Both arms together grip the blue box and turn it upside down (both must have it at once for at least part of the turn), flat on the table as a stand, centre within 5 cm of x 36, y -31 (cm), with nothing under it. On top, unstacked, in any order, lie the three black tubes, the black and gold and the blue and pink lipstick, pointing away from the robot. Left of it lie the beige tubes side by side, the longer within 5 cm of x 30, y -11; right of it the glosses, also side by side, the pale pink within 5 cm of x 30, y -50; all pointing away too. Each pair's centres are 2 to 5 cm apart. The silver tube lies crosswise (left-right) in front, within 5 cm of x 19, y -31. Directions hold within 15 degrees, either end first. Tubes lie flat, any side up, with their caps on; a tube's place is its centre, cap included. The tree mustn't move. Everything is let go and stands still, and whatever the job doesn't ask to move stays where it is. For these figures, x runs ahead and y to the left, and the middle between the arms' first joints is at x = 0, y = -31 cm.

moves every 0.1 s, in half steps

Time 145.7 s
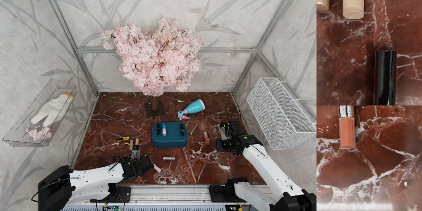C551 R587697336501594535600500498038 L469716316496589546600504500038

L529530522501510490500
L527524519501510490500
L521524513498508492500
L516522511498506492500
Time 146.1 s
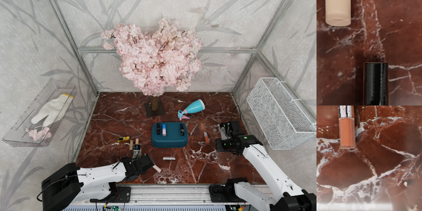C551 R587697336501594535600500498038 L470720319498588547600503498038

L515516510498504492500
L515510505497506495500
L514506504497506495495
L510506501497504495495
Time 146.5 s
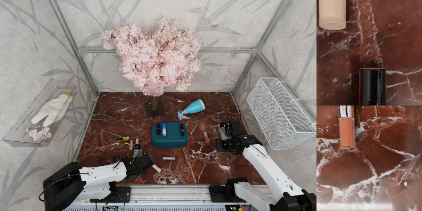C551 R587697336501594535600500498038 L471721320500588547600502498035

L510506501497504495492
L509506499496504498492
L506504499496502498492
L504504500497502499492
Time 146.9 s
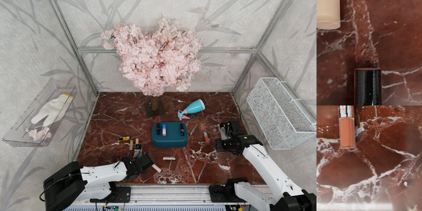C551 R587697336501594535600500498038 L472722320501589546600501496024

L504500500499500498492
L503500501499500498492
L500500500500500500492
L500500500500500500495
